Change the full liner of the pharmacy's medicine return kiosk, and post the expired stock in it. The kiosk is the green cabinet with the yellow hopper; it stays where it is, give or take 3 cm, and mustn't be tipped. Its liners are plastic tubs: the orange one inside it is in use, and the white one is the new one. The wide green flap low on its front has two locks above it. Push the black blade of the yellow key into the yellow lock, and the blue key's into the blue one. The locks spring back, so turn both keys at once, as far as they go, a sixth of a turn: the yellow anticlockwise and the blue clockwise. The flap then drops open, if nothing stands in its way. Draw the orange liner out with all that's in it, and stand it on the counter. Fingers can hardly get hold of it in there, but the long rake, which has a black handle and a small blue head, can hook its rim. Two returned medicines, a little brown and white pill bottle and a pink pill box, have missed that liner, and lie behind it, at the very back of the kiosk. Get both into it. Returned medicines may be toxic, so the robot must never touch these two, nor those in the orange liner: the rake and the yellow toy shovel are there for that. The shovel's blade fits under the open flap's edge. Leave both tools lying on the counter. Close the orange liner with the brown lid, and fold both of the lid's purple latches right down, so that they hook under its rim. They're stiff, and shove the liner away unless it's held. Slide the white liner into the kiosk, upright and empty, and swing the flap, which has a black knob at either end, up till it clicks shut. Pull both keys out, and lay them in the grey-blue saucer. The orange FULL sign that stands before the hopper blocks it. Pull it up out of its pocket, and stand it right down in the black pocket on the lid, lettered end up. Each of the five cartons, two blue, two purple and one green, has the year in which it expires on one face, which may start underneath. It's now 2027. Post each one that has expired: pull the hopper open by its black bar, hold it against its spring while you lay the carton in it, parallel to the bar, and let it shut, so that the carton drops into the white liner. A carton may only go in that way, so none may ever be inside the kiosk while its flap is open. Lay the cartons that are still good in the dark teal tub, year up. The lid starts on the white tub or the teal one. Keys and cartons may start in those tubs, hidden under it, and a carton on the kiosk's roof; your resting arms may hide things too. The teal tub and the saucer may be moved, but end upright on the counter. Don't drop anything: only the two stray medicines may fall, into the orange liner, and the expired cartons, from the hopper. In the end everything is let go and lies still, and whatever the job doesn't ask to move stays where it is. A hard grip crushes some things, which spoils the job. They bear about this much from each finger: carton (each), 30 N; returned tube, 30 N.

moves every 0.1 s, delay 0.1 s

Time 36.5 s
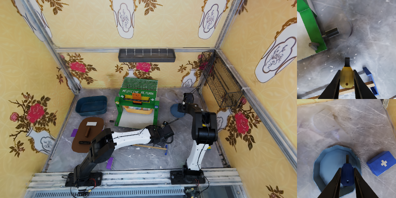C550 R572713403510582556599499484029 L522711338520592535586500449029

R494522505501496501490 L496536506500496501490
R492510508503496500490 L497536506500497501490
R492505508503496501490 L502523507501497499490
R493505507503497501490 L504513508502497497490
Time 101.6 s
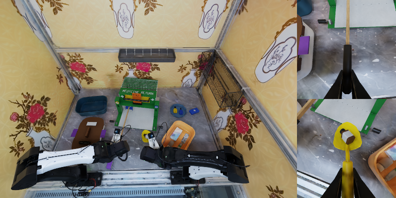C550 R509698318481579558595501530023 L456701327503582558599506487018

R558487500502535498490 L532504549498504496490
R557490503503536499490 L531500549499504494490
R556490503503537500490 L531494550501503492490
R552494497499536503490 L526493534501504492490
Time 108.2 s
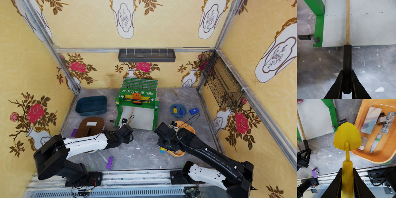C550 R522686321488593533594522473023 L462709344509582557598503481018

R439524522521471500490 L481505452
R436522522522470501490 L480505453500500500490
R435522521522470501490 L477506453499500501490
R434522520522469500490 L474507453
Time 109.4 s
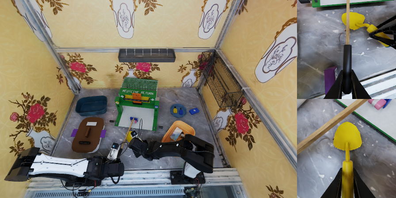C550 R483717329466582547582502557023 L455709307517582555596498472018

R490494502504497502490 L489504501501497502490
R491495502503498502490 L490504500501498502490
R493496502503499502490 L491504500
R495497502 L492503500
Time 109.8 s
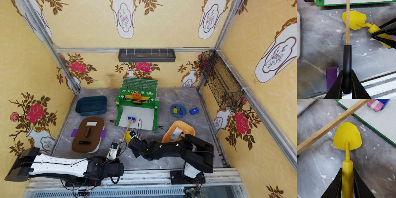C550 R481716329464580547581501559023 L453709307515582556597498476018

R497497502 L495502499
R498498501 L498501499
hold
hold
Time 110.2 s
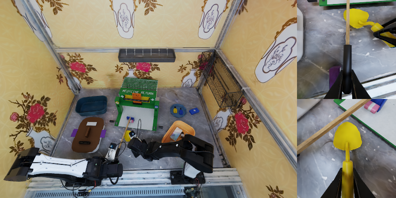C550 R480715329463579549580501559023 L452710307514581556597500476018

hold
hold
hold
hold
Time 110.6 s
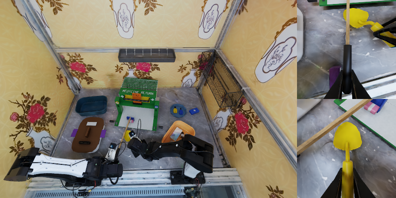C550 R480715329463579549580501559023 L452710307514581556597500476018

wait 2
R504507505
R507512511499500499490
R508513518 L501498489499500501490
R509513521 L502495478498500502490
R508509522498498499490 L501494473
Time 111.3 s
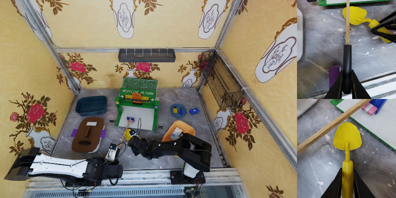C550 R481717333464579550582500558023 L452710305514581556597501474018

R505507521498496500490 L501493475497497499490
R502504513498496500490 L498495480498495498490
R497501506499496501490 L496496483498495498490
R496501499499496501490 L497496484498495499490
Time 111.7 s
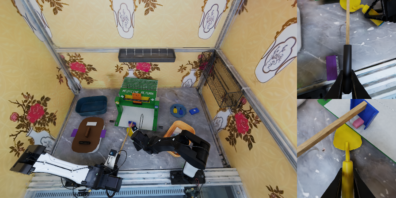C550 R483719340466580550582499557023 L453709297516582555596501472018

R497501499499497501490 L497496485498495499490
R498501499499497501490 L497497483498495500490
R498501499498498501490 L496498481496496500490
L496498486496496501490
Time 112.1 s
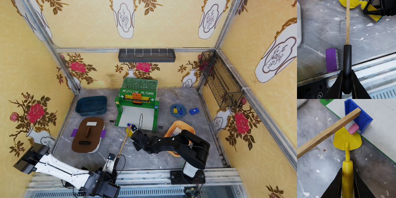C550 R483719340465580549581500559023 L452709292516582555596500472018

L496497492497496501490
L498484500497496500490
L498470505496496499490
L499463522498497499490
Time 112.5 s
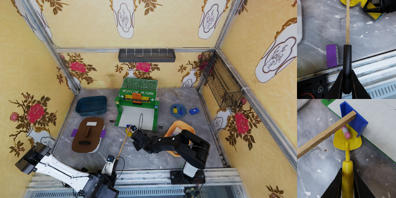C550 R482719340463580548580501560023 L452708290516582554597499474018

L496465537501499502490
L493479531503502506490
L495488516503505507490
L500492504502506505490
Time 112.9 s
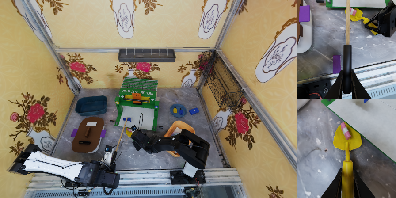C550 R482719340463580548580501560023 L451700299514583554598496480018

L502493502501504502490
L503493501
L503493501
L503493501
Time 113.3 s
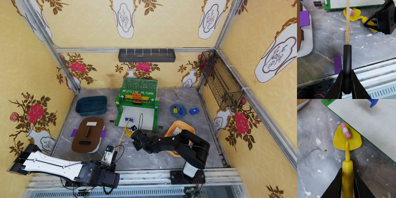C550 R482719340463580548580501560023 L451699299514583554597500475018

L501496501
L500498502
hold
hold
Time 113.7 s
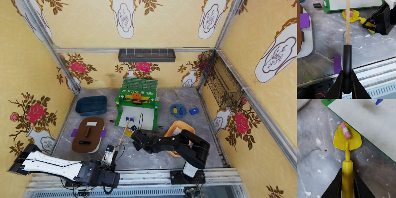C550 R482719340463580548580501560023 L451698299514583554597500475018

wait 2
R506500487500500499490
R511500475501500498490
R515499467501501497490
R516498464500502498490
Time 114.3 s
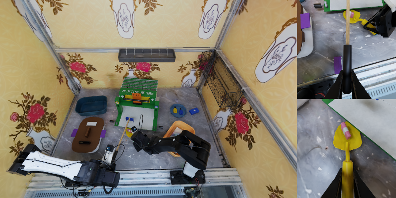C550 R483719337464580548580500561023 L451698299514583554597500475018

R530491471502510497490
R544486476504517497490
R556480479505523497490
R559476482507525497490
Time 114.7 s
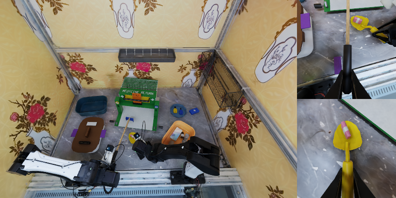C550 R489717327468582548581497558023 L451698300514583555597500475018

R557471484507527499490 L499495485498505505490
R556469485508527499490 L497489469496511510490
R559470485508527499490 L496492472494520509490
R561469486508528499490 L491501483491524507490
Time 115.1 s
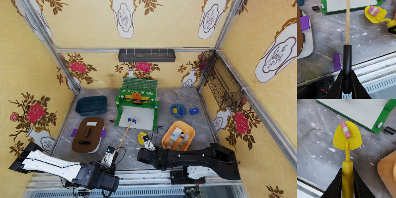C550 R504708318480580557592495539023 L453695295517583553594502467018

R558467488509529501490 L486509494489528506490
R557465491510531503490 L488514494488533506490
R552471497507534505490 L495516490487539506490
R547475503504537508490 L502516486487542504490
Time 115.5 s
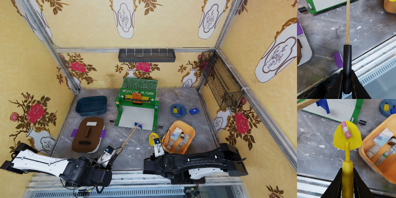C550 R517700311493578563599495516023 L449694295526587541585499447018

R541483510501538506490 L507513484487545501490
R537488513500536504490 L510510482487547498490
R533492511494533505490 L513509485487548497490
R531494506489530508490 L515511487487549496490
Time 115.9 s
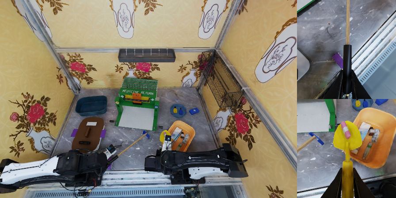C550 R527695314512579561598502479023 L447696296535591523566494425018

R518491503481523521490 L518511493490549493490
R506488500475516533490 L521511497493550489490
R497483502474510541490 L527512507498549484490
R488481503475504543490 L529516514500549481490
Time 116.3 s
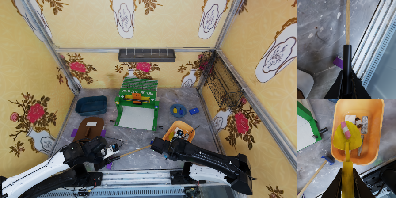C550 R535692318509591540583516446023 L447699300537593505538489408018

R486482505476501542490 L533521525505547478490
R485482506476499542490 L536524534509545475490
R488481508478500542490 L538524537511539474490
R491479507480501541490 L537522538511534474490
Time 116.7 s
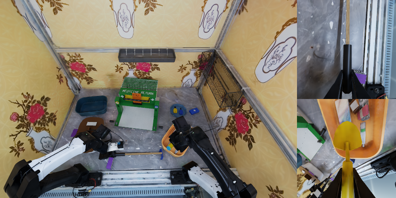C550 R538687322476595518559529425023 L452708311545589490503487401018

R495480506483502537490 L530509524509524478490
R498481506486502533490 L524497512507516482490
R495484501493499523490 L517502498504511486490
R492488495498496514490 L514515489499507488490
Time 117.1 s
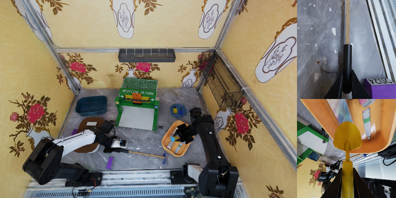C550 R541684329448585503540528413023 L456715320551585487482496402018

R489490491501495508490 L512520486496505489490
R491491492501496505490 L510520484494504490490
R496498489507494492490 L512509494498504491490
R500504486513491479490 L513504500501503491490
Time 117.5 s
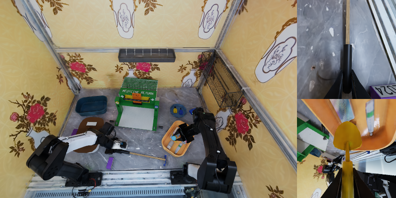C550 R540683328442582501540529413023 L457720319555582487479498402018

R503507486519489469490 L511501499500503492490
R509510490520492464490 L510500496499503493490
R511510497521496464490 L508500492497503493490
R512508503523498464490 L508500491496503493490
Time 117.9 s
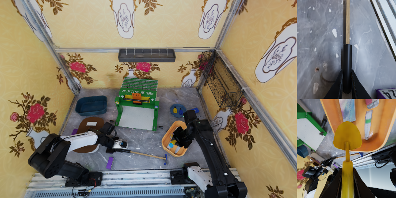C550 R537683322460591508560533427023 L458720321556582489478502402018

R504504504521498471490 L508501491496502493518
R496501504518499477490 L508501490496502494518
R499500507513503486490 L507500490496502494516
R504499510510507492490 L504500489495502496500
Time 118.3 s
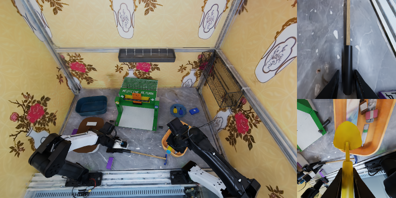C550 R534684317485596522581525446023 L459720322558581490478504403034

R509499513508510496490 L502500491495501497500
R506500510506507497490 L501500493497501498500
R504500509505505498490 L500500496
R503500508505504498490 L500500498
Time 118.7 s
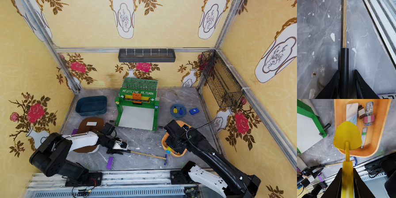C550 R535684319490596527579524444023 L460720319561578486477501403034

R503500506504503499490
R502501503502502499490
R501502501
hold
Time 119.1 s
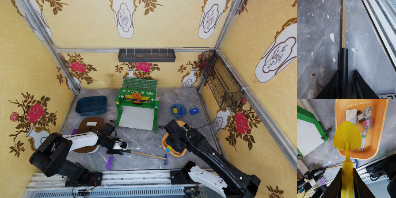C550 R536683321492595531577525442023 L460720319561578486476501403034

hold
hold
hold
hold
R519497506503494498490 L499475499499500501514
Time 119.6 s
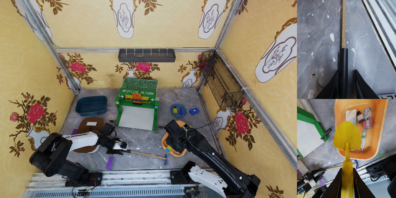C550 R536684321493595531577525442023 L460720319561578486476501403034

R538494512505490495490 L497450497499500501514
R552493520509484493490 L487437510503489500507
R551492523512476493490 L477438521507478499500
R551499527513469490490 L459465518501466500500
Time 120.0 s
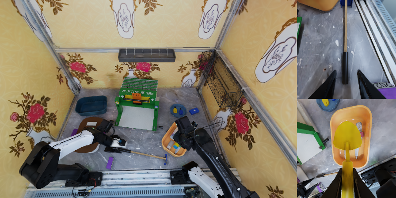C550 R550683326498593536577524441023 L459707321563577491480505402048

R551504533514465489490 L451485514496460501500
R554510537515463486490 L449494515495457500490
R557512540518462483490 L450494516495456499490
R559516540519463481490 L451488522498455498494
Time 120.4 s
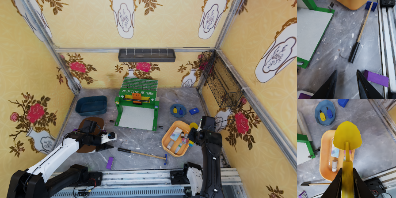C550 R572687332502591542587519454023 L445700326563576517519505402041

R561518540520465480490 L451486524499455498500
R559524539520467480490 L450484526501455497500
R558528537519470481490 L449483528502455497500
R549531531518472484490 L446478530504454497500
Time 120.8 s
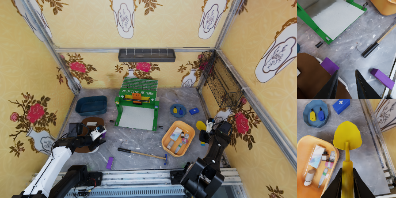C550 R592700338502587548597511477023 L430695333551574543561504421039

R544531528516475487490 L444472533506453498500
R527516522514480491490 L441470534507452499500
R513502518512486493490 L439466534509451499500
R503499515511490495490 L444472533507454498500
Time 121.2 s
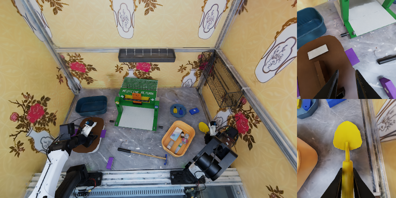C550 R604713342499585553600505494023 L415693339530574560589502454039

R500508512510493497490 L449480530505456496500
R497514508507495500490 L463483524505469497500
R497515507506496501490 L473483519506479499500
R499507508506496500490 L482479516509487501500
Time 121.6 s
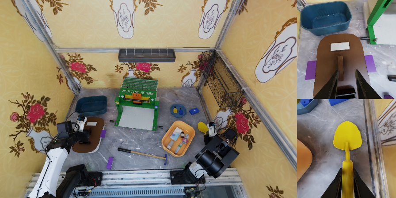C550 R605717344499583556600502499023 L404693343511576564599497486039

R498506507505497499490 L486476515510491503500
R496504505503497500490 L488476515510493503500
R495503503502497501490 L489477514509495503500
R495502501501498502490 L491480512509496503500
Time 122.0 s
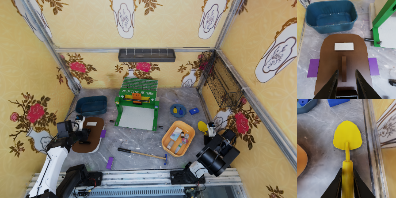C550 R605719345501581559600499499023 L402692345507575565600497493039

R495502501501498502490 L494486508506497502500
R495502501501498502517 L496494504503499501500
R495502501501498502517 L498499501
R495502501501498502515
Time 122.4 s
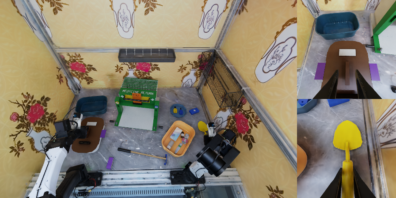C550 R605719345501581559600499500031 L400687347503571571600500496039

R496500502502498502500 L502502500
R498498502 L502502500
R498498502 L502502500
R499498502 L502501500
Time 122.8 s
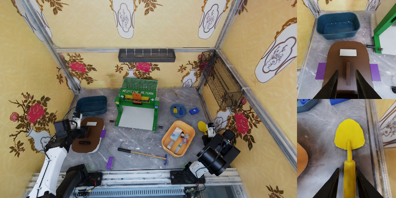C550 R604720345499581559600500501039 L400687348502571571600500497039

L502500500
L502500500
hold
hold
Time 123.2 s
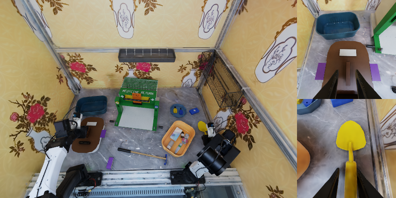C550 R604720346498580560600501502039 L400687348503571570600500496039

hold
hold
R496477490498500502500 L501510500499500501500
R490455479496500504500 L502520500
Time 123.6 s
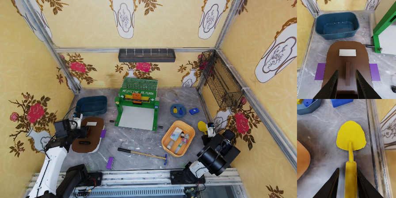C550 R603720345497580560600502502039 L400687348503571570600499496039

R478437473498496504500 L502526500
R465432471500492503500 L501531498
R443448465499483507500 L499528499
R429460460497478510500 L498525500
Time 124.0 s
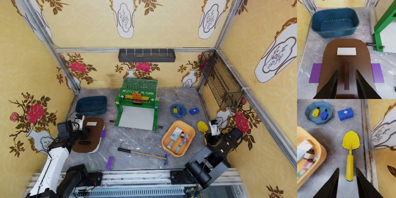C550 R602702341499579562600499504039 L401692348504571570600499494039

R435467456498472512500 L498525500
R444467453501468512500 L498525499
R467474456504466505461 L498519499
R479480460508463497461 L498513498
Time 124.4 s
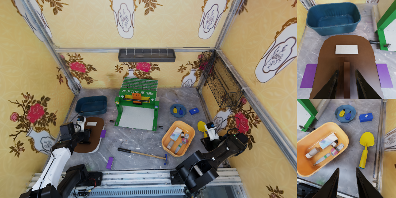C550 R588690328479578558596504528028 L401699348504571570600499495039

R482486474508470496484 L498508499
R482488485506479497500 L498508497
R483490494504487500500 L498510496
R486492496502493502500 L499511495497499501500
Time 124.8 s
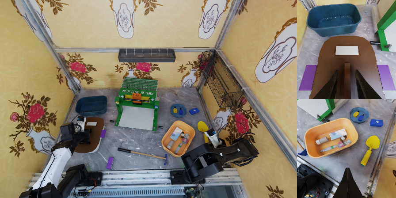C550 R586687320468576557586498551000 L401699349504570571600500495039

R489493498501496503500 L499509496497499501500
R491493498500498503500 L499506497
R492494499500499503500 L500503498
R495496499499500503500 L500502499
